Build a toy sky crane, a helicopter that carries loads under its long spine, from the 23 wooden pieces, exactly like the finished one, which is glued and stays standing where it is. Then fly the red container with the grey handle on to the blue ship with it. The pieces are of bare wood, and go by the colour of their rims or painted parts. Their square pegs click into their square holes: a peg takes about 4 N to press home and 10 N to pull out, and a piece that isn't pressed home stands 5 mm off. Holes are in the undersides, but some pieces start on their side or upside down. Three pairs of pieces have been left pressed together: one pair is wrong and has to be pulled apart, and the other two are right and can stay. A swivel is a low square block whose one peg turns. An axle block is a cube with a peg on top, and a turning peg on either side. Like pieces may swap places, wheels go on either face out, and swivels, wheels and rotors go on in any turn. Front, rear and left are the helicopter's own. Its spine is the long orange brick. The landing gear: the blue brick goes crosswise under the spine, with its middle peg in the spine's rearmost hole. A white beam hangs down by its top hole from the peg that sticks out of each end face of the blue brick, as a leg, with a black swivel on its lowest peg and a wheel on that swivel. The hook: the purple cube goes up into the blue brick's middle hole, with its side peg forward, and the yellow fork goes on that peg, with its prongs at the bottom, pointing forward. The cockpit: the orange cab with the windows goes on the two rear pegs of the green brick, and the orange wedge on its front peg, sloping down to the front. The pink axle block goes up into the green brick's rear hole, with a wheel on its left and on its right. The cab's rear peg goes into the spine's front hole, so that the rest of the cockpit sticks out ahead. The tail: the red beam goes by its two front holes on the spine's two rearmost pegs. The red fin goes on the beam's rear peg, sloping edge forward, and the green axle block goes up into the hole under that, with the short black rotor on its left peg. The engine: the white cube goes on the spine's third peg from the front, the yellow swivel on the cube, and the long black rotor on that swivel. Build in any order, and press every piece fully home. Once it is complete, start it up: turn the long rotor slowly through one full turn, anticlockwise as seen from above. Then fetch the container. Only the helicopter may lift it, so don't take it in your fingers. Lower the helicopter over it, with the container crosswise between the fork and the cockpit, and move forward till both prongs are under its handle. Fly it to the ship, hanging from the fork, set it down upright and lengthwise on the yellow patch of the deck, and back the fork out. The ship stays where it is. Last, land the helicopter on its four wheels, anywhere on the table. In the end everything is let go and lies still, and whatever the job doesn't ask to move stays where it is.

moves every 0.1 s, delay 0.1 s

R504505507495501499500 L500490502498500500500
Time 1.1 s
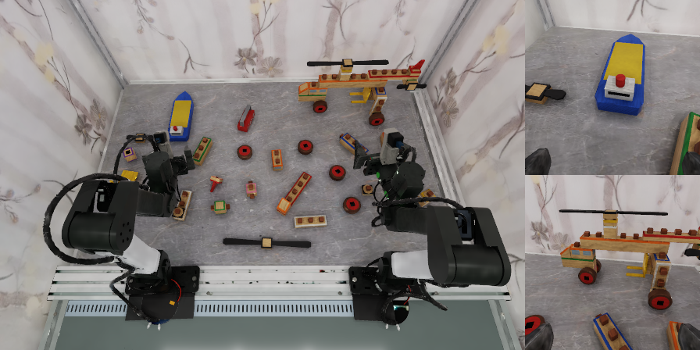C563 R575683371487509599599498513097 L423703379486538592599500515096

R509511514490503498500 L500479504495501500500
R515516522484505497500 L501474508488501500500
R520518527480506496500 L502475511482503500500
R523523523476506495500 L502493503474503500500
R524528518473506495500 L501512490467504500500
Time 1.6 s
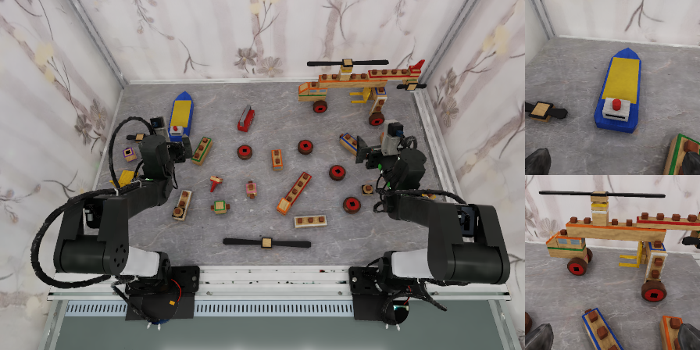C563 R580686378492525597600497509097 L424691385488545588599501513096

R523529509471506496500 L500521478464504500500
R522528504469506496500 L500518473465504500500
R522524497469505497500 L500511469466504499500
R522521492469504497500 L501508466466504498500
R521519484468504497500 L501505460466504498500
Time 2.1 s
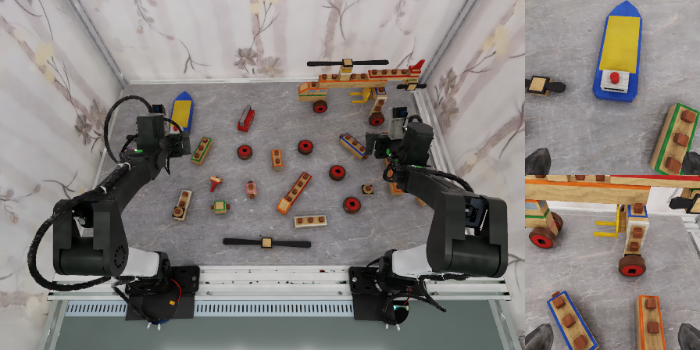C563 R589691382500551586600495503097 L424693381490571569599504509096

R518517478468503498500 L502504454465504497500
R516513471468502499500 L503500447465504497500
R515509466467502499500 L503495443465503496500
R513504461468502500500 L503491440466503496500
R511501457468501500500 L503488439466503495500
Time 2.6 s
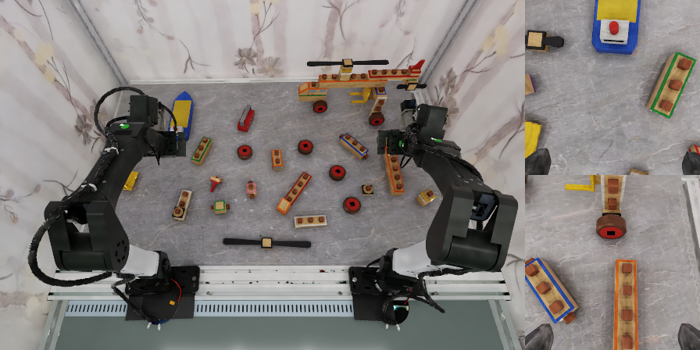C563 R597692377505577564600493500097 L424688370494590543600504505096

R506503462474500501500 L503493448472503496500
R505499458473500502500 L503494453476502496500
R503496454473500502500 L503494456478502497500
R503493462478500502500 L502494465483501497500
R501491463480499502500 L501496475487501498500
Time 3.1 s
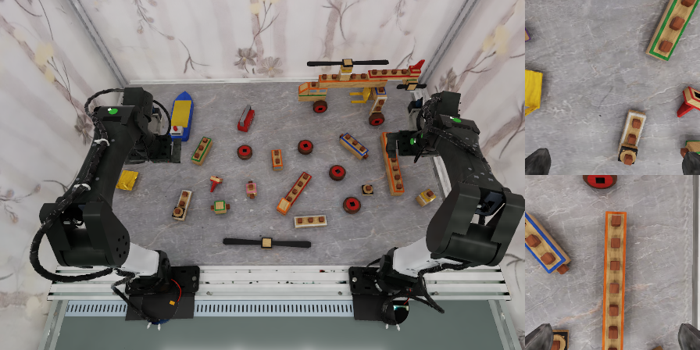C563 R600689367506591540600494500097 L425683357498598520600502503096

R499493463481499503500 L501500481491501498500
R499492465482499503500 L501501486493501499500
R499492469484499502500 L500500489494501499500
R498495474486499502500 L500500490495501499500
R498496477488499502500 L500500492496501499500
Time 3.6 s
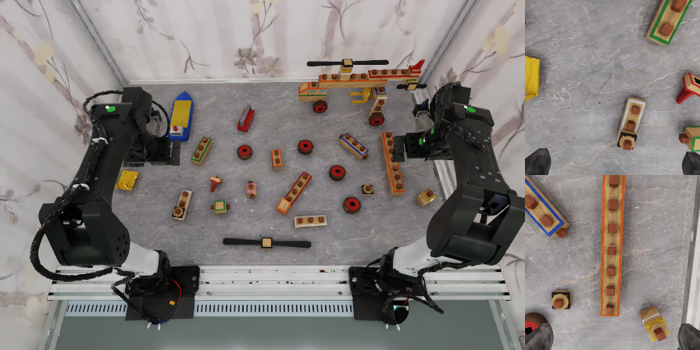C563 R601685358504597525600495501097 L425683353499599514600501503096

R498496480489500502500 L500500494497501500500
R499494481490500502500 L500499497
R498493483491500502500
R499494483491500502500
R498494483491499502500
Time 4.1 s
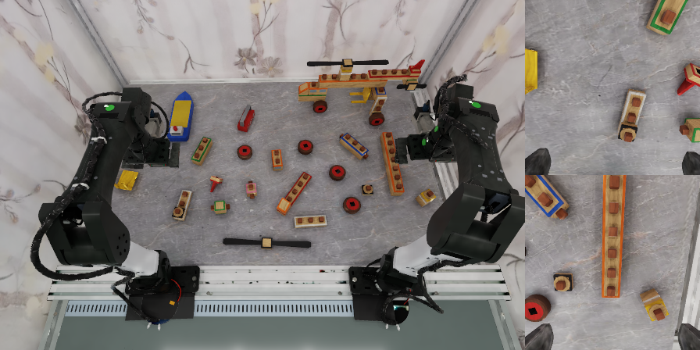C563 R601683353503599517600497501097 L425683351499599511600501502096

R498496485493499502500
R498497487494499502500
R498498490495500501500
R498498491496500501500
R498498492496500501500
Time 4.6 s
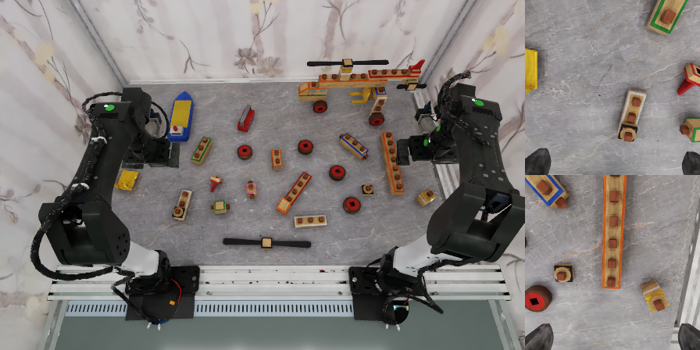C563 R601683351503599514600497502097 L425683351499599511600501502096

R498498493496500501500
R498498494497500501500
R499499496
R499500497
hold
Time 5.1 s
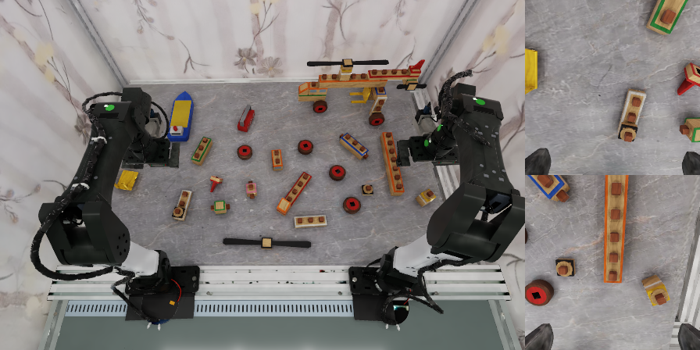C563 R601682350502599511600498502097 L425683351499599511600501502096

hold
hold
hold
R489510501502500500461
R478520501504500499461
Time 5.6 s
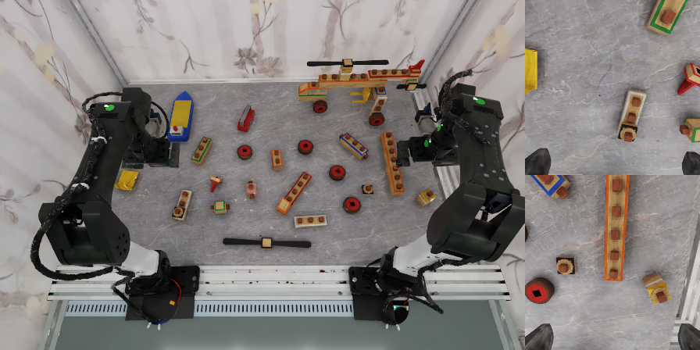C563 R600682349502599511600498502079 L425683351499599511600501502096

R479520500504501499479
R475520498507502499500
R476519501510504498500
R470525498511503499500
R476519501509503499500
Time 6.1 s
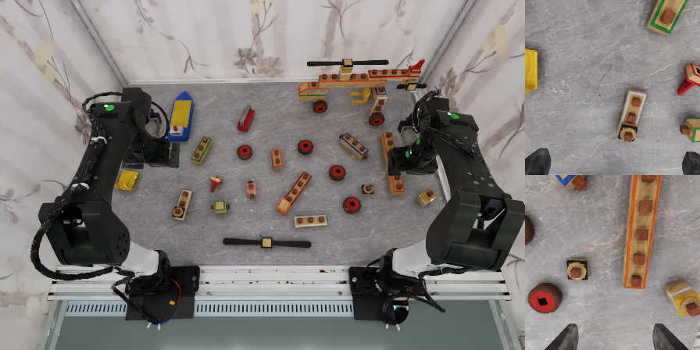C563 R591692347502599512600498504059 L425683351499599511600501502096

R480518502510504500500
R482517502511505500500
R480519498510504500500
R482516498510504501500
R486511502509504501500
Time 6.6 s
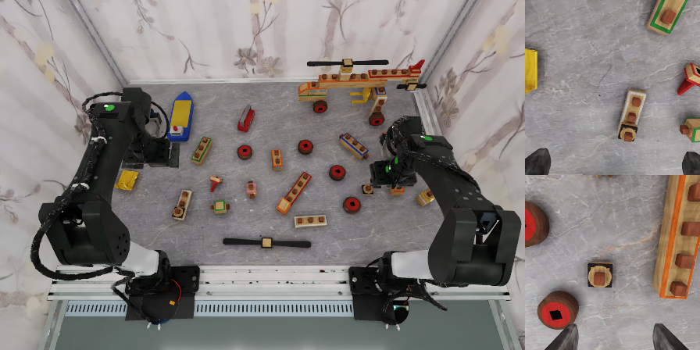C563 R582701344502598518600497504059 L425683351499599511600501502096

R491510504508504501500
R494510506507503501500
R496510505506503500500
R497510504505502500500
R496509504504502500500
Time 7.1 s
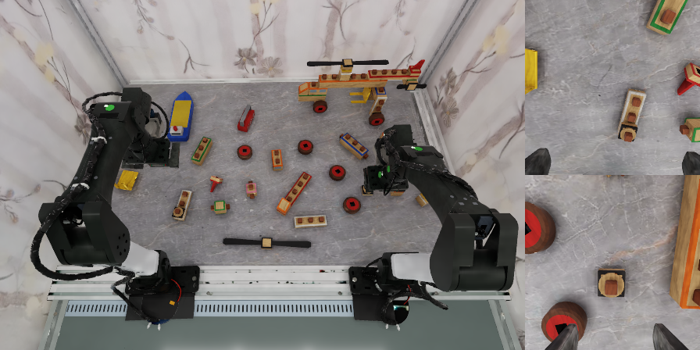C563 R579705345502597523600498501059 L425683351499599511600501502096

R497510503504502500500
R497511502503501500500
R497510501
R498507501
R498505501
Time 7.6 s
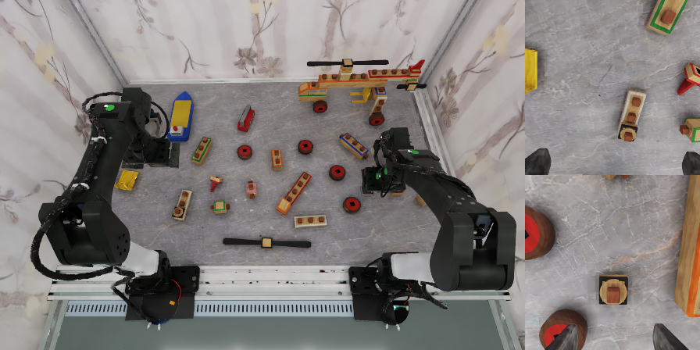C563 R578707345502597525600498501059 L425683351499599511600501502096

R498505499
R498505499
R498505499
R499504499
R499502500
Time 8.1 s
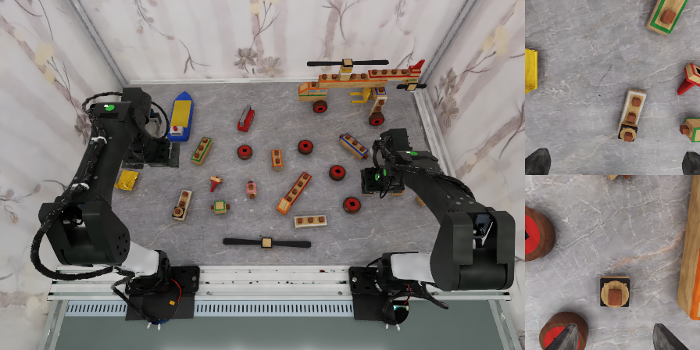C563 R578708345502597525600498500059 L425683351499599511600501502096

hold
hold
hold
hold
hold
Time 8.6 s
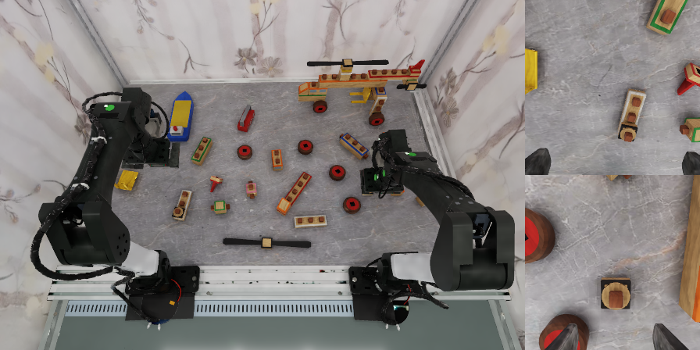C563 R578708346502597526600498500059 L425683351499599511600501502096

R501509502
R501516504
R501517504
R501517506500501500500
R501514508
R501514508
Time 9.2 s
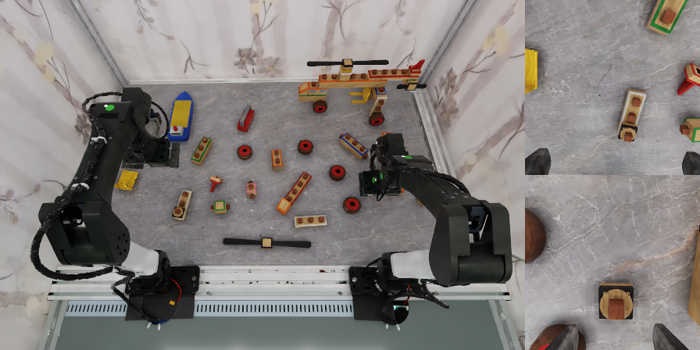C563 R578714346502597525600498500059 L425683351499599511600501502096

R501512506
R501510506
R501509506
R501510505
R501511504
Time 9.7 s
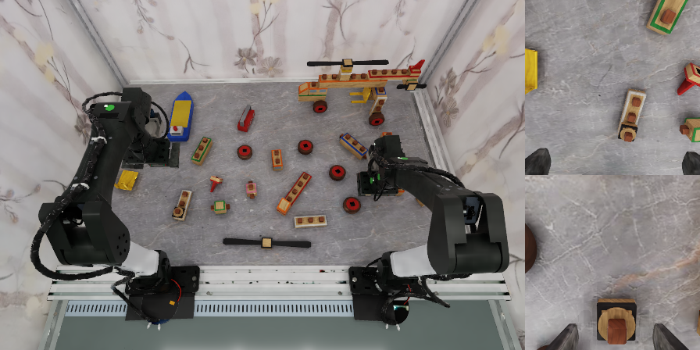C563 R578717348502596526600498499059 L425683351499599511600501502096

R501510503
R501508502
R501505502
R501503501
R501503500
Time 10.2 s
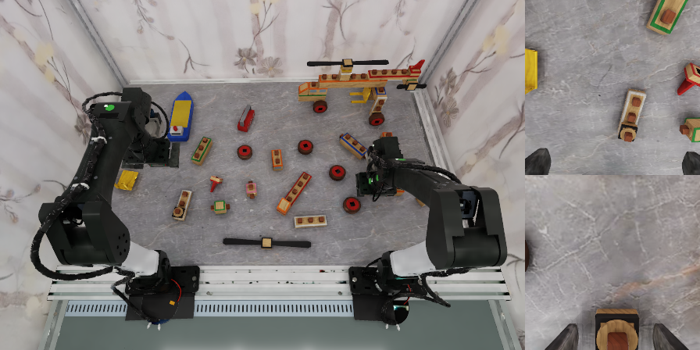C563 R578719349502596527600498499059 L425683351499599511600501502096

R501503500
R501503500
R501503499
hold
hold
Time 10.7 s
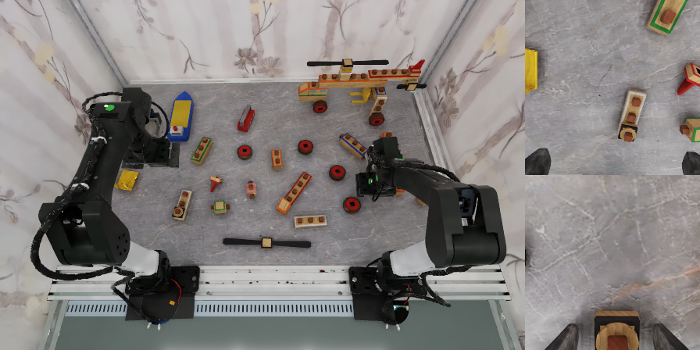C563 R578720349502597526600498499059 L425683351499599511600501502096

hold
R500500500500500500460
R500500500500500500460
R500500500500500500461
R500500500500500500471
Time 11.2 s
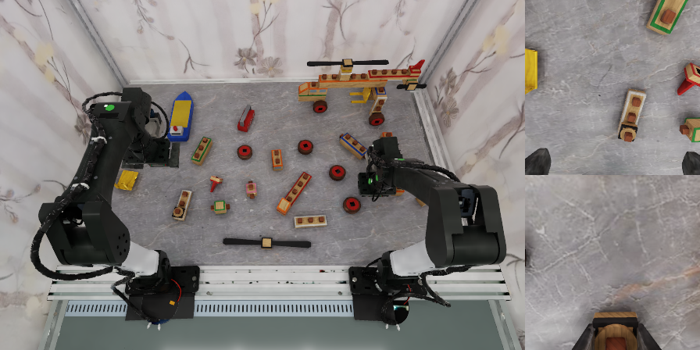C563 R578720349502597526600498499030 L425683351499599511600501502096

R500500500500500500471
R500500500500500500471
R500488500
R499476499
R493462501500495499490
R487450506501491498490
R478446506501484496490
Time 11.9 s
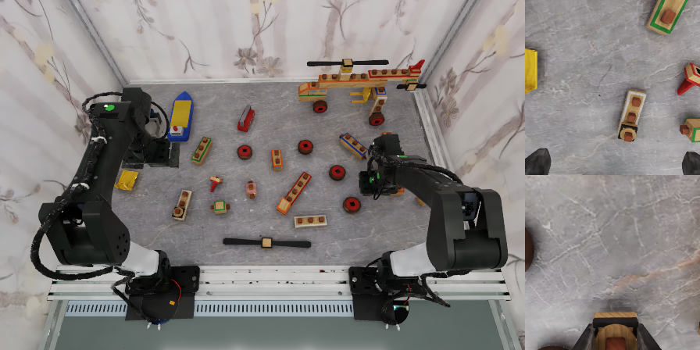C563 R577715349503597525600497500030 L425683351499599511600501502096

R472448500499478495490
R471451492497475494490
R472450488497474493490
R473448484498474493490
R474447481498474492490
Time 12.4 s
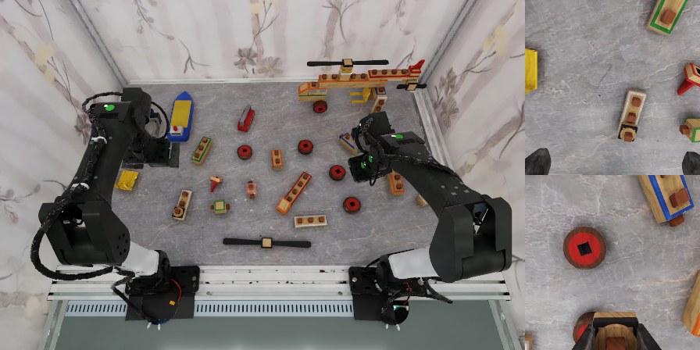C563 R566697351501597526596492526030 L425683351499599511600501502096

R476447477498474492490
R479447474498474492490
R483448469498474492490
R485448465498474492490
R486459465499474492490
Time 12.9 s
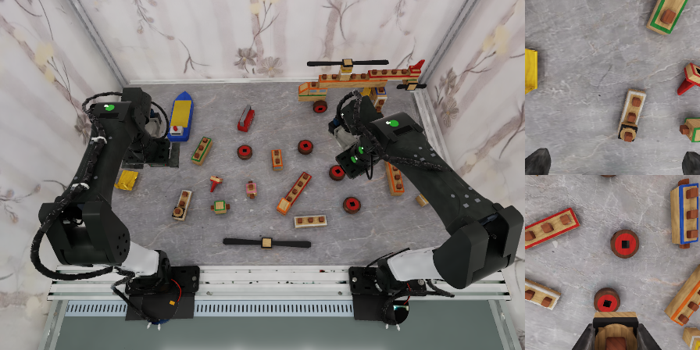C563 R554679346500597525582486555030 L425683351499599511600501502096

R487470466499474492490
R487495471499474492490
R484512478500474492490
R483525482501474493490
R481531484502474494490
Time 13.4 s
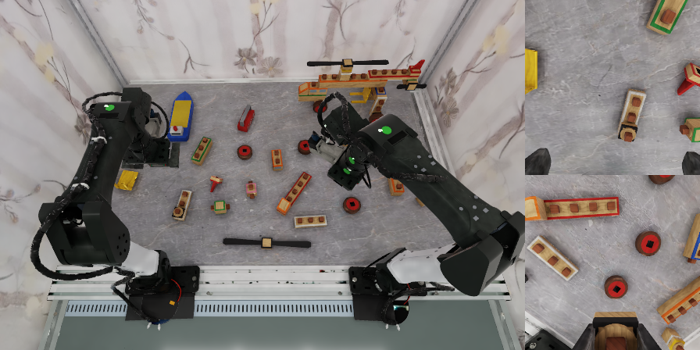C563 R545677335501598522556481581030 L425683351499599511600501502096

R486519492503481497490
R484516493505481498490
R483518491506479499490
R487516490504482498490
R488518488504481498490
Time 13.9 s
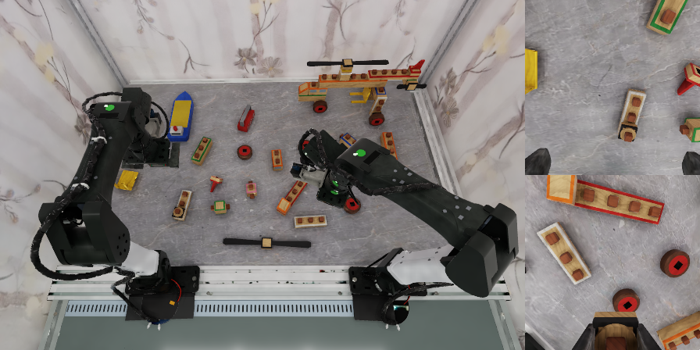C563 R539690329502598522533479592030 L425683351499599511600501502096

R486520489505480498490
R489517489504483499490
R490518487504482498490
R490516489505482499490
R492516487504483499490
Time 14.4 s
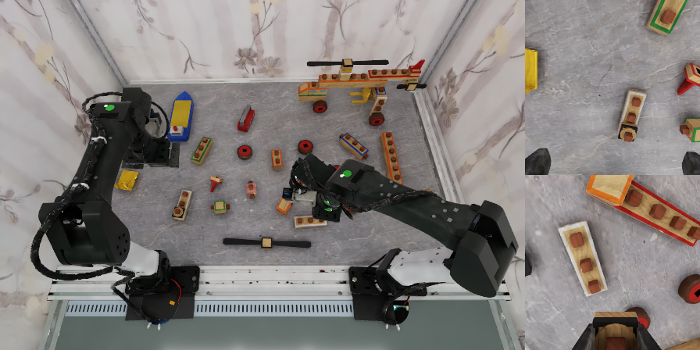C563 R535700324501597524512476596030 L425683351499599511600501502096

R494514489503484499490
R494510492504486500490
R495509492504487500490
R496507493503489500490
R498504497503492500490
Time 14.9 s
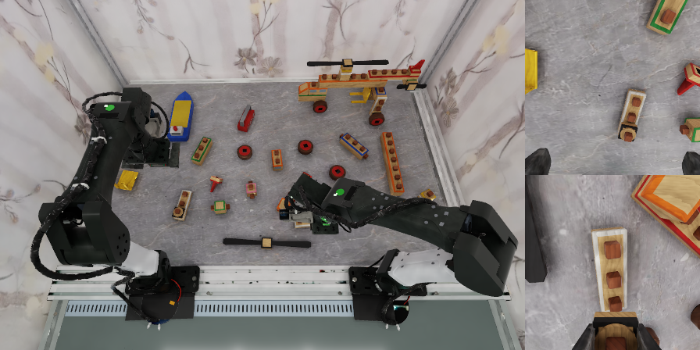C563 R534706320500597525498475597030 L425683351499599511600501502096

R499503501503494501490
R500504502502495501490
R501504501502496500490
R502504502501496500490
R502504502501497500490
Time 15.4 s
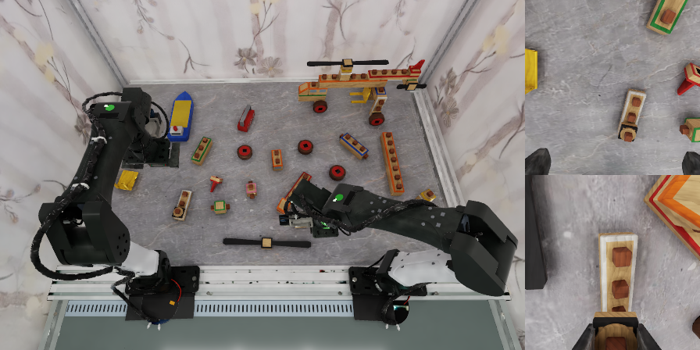C563 R533710320498596527493473596030 L425683351499599511600501502096

R502502501
hold
hold
R502499500
R502499499
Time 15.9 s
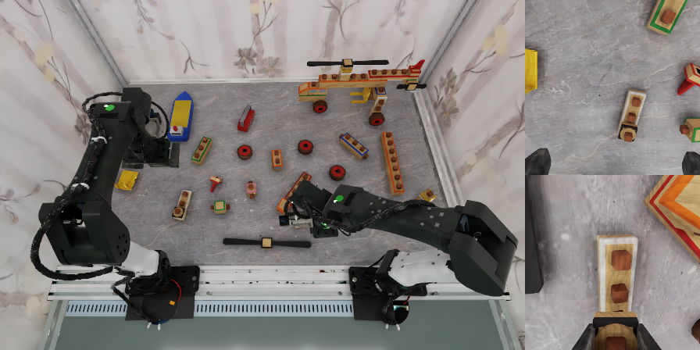C563 R533710320497596527492473596030 L425683351499599511600501502096

R502499499
R502499499
R502499499
R502499499
R502499499
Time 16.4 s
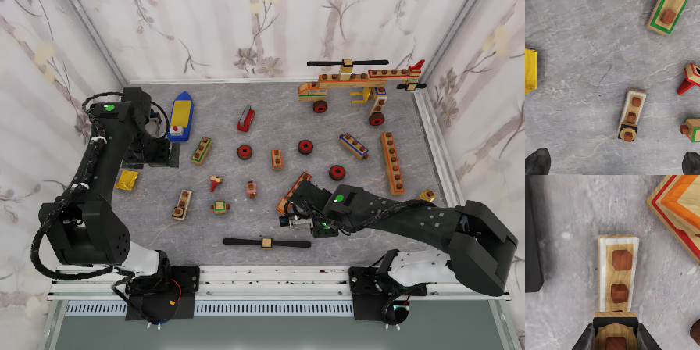C563 R533710320498596527490473596030 L425683351499599511600501502096

R502499499
hold
hold
hold
hold
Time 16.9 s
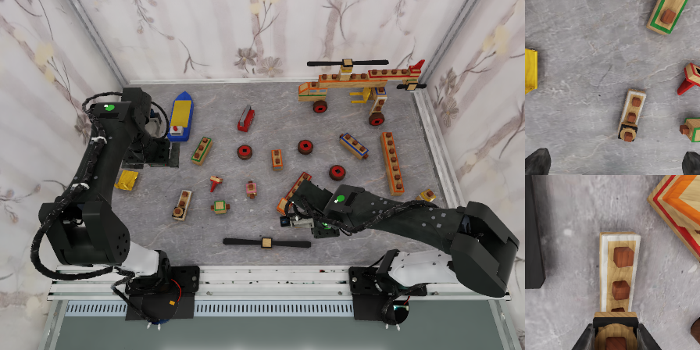C563 R534710320498596527490473596030 L425683351499599511600501502096

hold
R501503502
R502505503
R502505503
R499504503
R498504504
R498505505
R498506505502500501490
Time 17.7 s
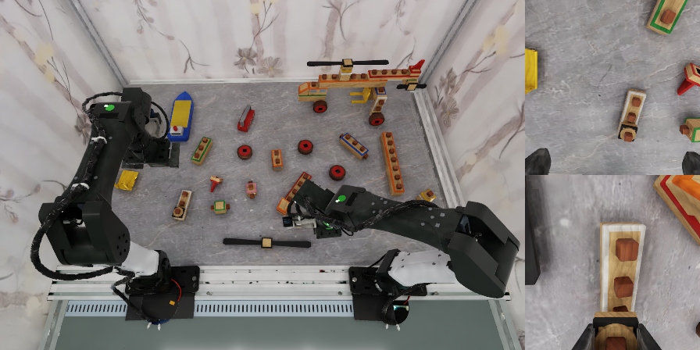C563 R536712320499596526491474596030 L425683351499599511600501502096

R496504504
R496503503
R496501503
R496502503
R497501502
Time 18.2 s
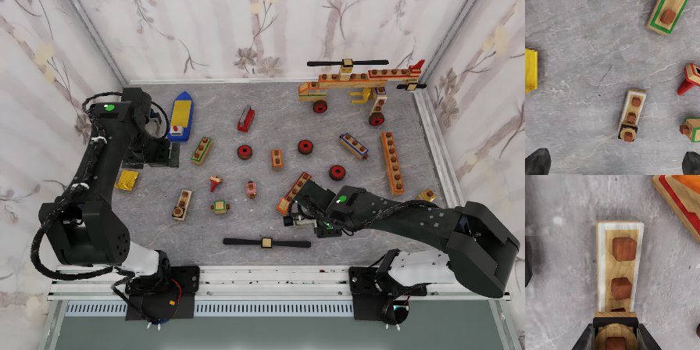C563 R536713321499596527491473596030 L425683351499599511600501502096

R497501502
R497502502
R498502501
hold
hold
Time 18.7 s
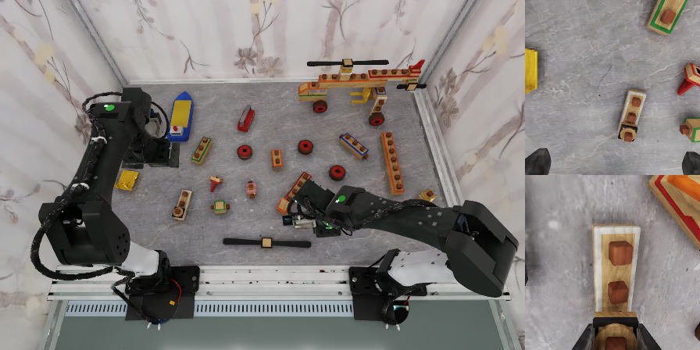C563 R536713321499596528491472596030 L425683351499599511600501502096

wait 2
R501500500
R502500501
R503500502
R503500503
R504501503
R504501503
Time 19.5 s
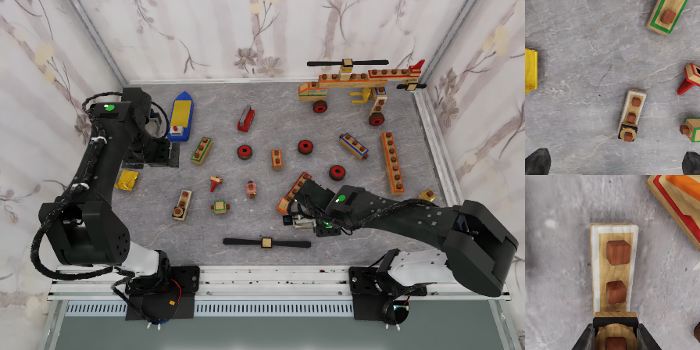C563 R536713322499596528491472595030 L425683351499599511600501502096

R503501502
hold
hold
hold
hold
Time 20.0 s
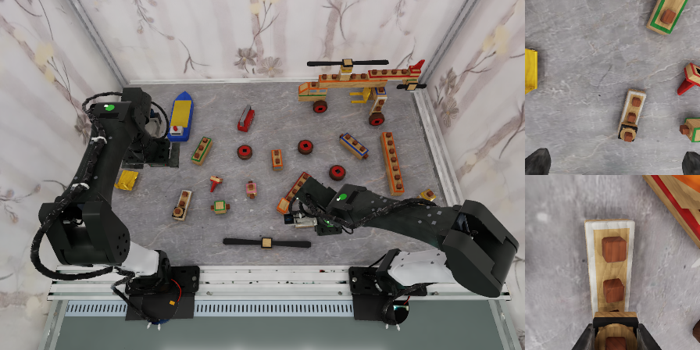C563 R537714323499596528491472595030 L425683351499599511600501502096

R499501500499498501490
R499502500499496501490
R499502500499496501490
R499503500
R499502500
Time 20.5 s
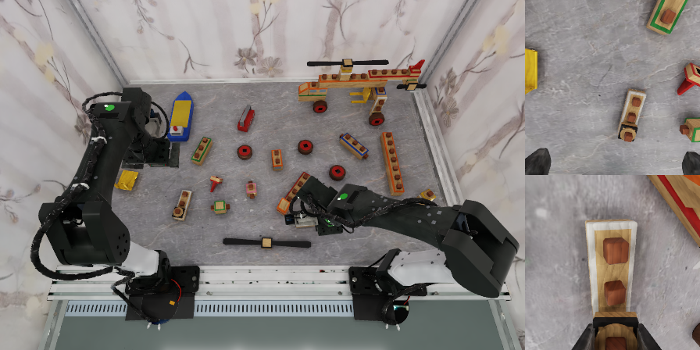C563 R537714323498596528488472595030 L425683351499599511600501502096

R499502500
R499503500497500503490
R499503500495500505490
R499504500491500507490
R499504500489499509490
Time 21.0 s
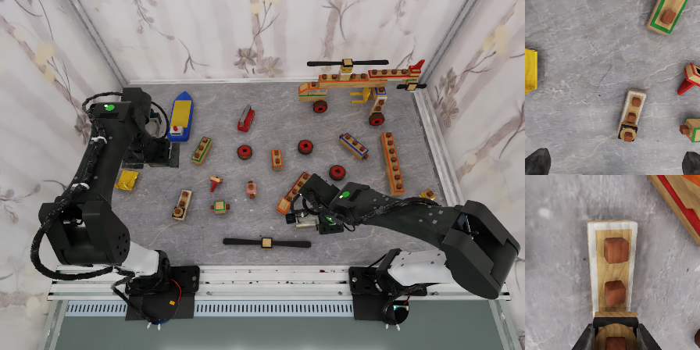C563 R537714323494597524489476596030 L425683351499599511600501502096

R499504500486499511490
R498504500485498512490
R498504500484498512490
R498504499484497512490
R500508496488497507490
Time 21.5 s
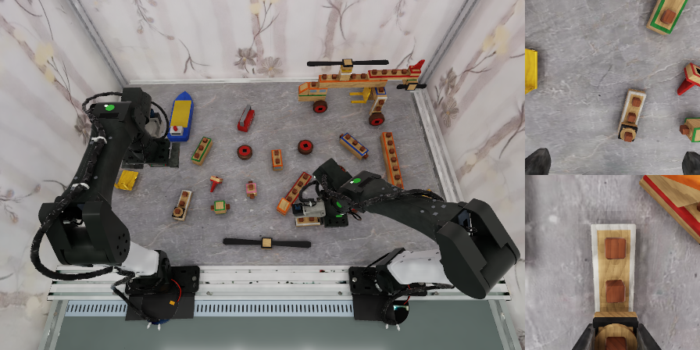C563 R538715324478597506494492600030 L425683351499599511600501502096

R502511494492497502490
R503510493495497499490
R504510493496498498490
R504510493494499497490
R504510493492499497490
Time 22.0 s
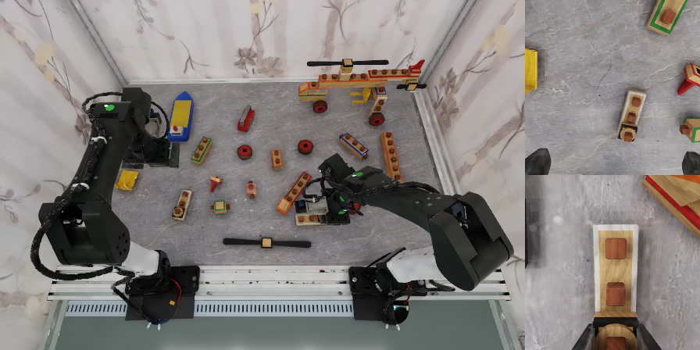C563 R538716324475597502492496600030 L425683351499599511600501502096

R504510493494499495490
R504510492497499494490
R504509492500499495490
R505509493502500497490
R505509493501500500490
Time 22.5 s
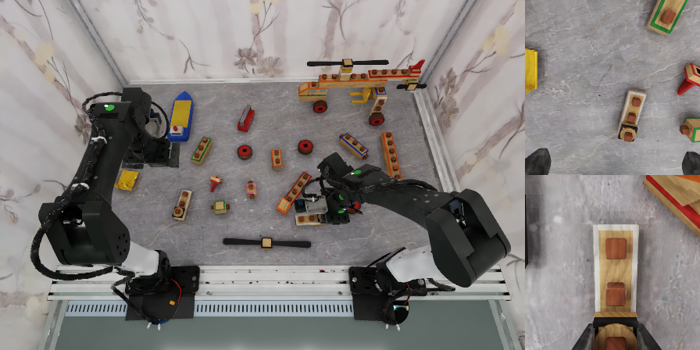C563 R538716324475597501492497600030 L425683351499599511600501502096

R505509494498500502490
R505510494494500500490
R504510493491500499490
R503510493492499495490
R503510493494499492490
